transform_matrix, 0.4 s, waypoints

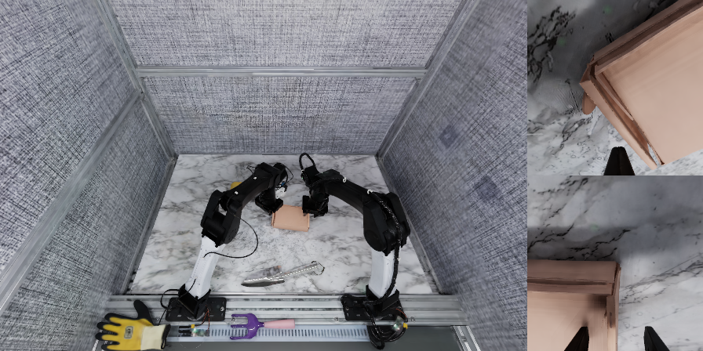R 344 -128 47, 0 8 -100, -14 -99 -8, 42. L 348 44 52, -10 -7 -99, -61 -78 12, 0. Camera -124 72 881, 64 0 -77, 0 -100 0
right matrix: 0.991 -0.135 -0.001 0.344 -0.135 -0.987 0.083 -0.128 -0.012 -0.082 -0.997 0.047; gripper: 0.042
left matrix: 0.783 -0.614 -0.101 0.348 -0.621 -0.780 -0.073 0.044 -0.034 0.120 -0.992 0.052; gripper: 0.000

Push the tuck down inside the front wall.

right matrix: 0.991 -0.135 -0.001 0.345 -0.135 -0.987 0.083 -0.127 -0.012 -0.082 -0.997 0.047
left matrix: 0.941 -0.321 -0.112 0.345 -0.339 -0.872 -0.352 0.054 0.015 0.369 -0.929 0.064
